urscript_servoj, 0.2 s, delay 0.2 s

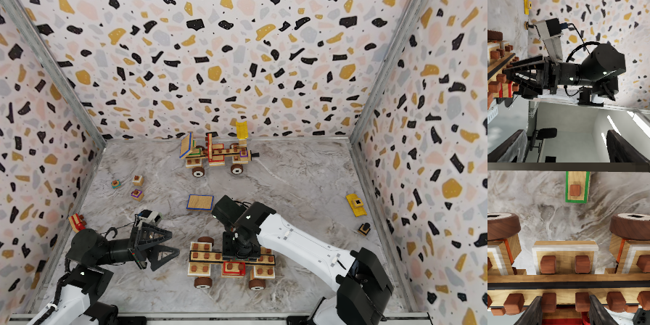R joints 50 85 70 -64 -9 50, 167 -58 136, 1 26 -97, 3 -97 -26, 45. L joints -15 43 15 33 69 -104, 156 97 250, 11 -99 2, 15 4 99, 76. Camera -118 -107 907, 63 2 -77, 0 -100 -3
servoj([0.8786, 1.4902, 1.2274, -1.1138, -0.1643, 0.8679]) # right
rq_move(132) # right
servoj([-0.2677, 0.7515, 0.2622, 0.5820, 1.1962, -1.8235]) # left
rq_move(49) # left

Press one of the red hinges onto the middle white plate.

servoj([0.9852, 1.6506, 1.3285, -1.2651, -0.0181, 0.9804]) # right
rq_move(255) # right
servoj([-0.2677, 0.7515, 0.2622, 0.5820, 1.1946, -1.8235]) # left
rq_move(47) # left
